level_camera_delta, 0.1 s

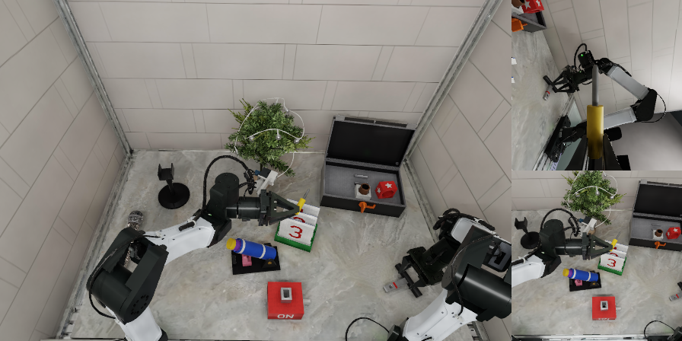R 459 879 329, -30 95 -11, -34 0 94, 46. L 106 655 422, 100 5 0, 4 -98 -21, 15. Camera 922, 1 76 65, 100 -1 0

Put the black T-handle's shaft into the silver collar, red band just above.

R491518500501501500500 L500500500500500500485
